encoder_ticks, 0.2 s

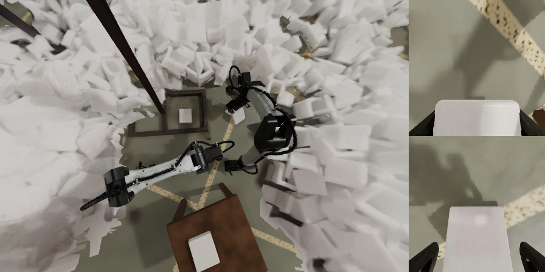R joints 1 110 82 -57 0 -32, 377 -257 78, 9 0 -100, 53 -85 5, 94. L joints -75 90 67 -68 5 0, 53 -3 115, -9 -2 -100, -97 -24 9, 85. Camera 74 -6 772, 17 -5 -98, -8 -100 4
2054,3300,2981,1402,2049,1687,94,1193,3069,2813,1280,2105,2053,85

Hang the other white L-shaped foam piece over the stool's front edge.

2052,3293,2969,1407,2047,1684,94,1162,3040,2889,1221,2137,2124,84
